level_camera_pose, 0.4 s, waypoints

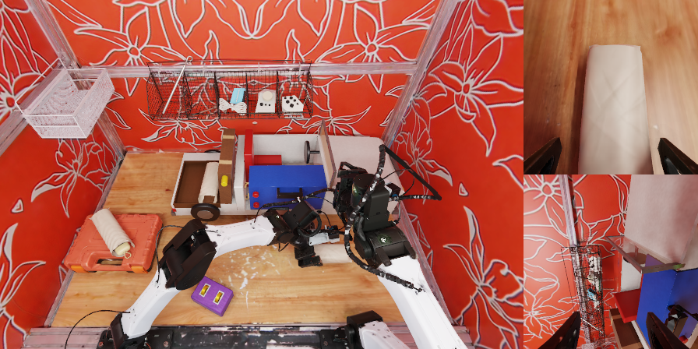R 207 548 461, -1 28 96, 1 96 -28, 62. L 171 834 383, 62 78 0, 1 -1 -100, 87. Camera 874, -1 76 65, 100 1 0
R552637365499528596501596472062 L543709346562578500501499400087

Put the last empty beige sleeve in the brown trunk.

L543715346561579500501500400087
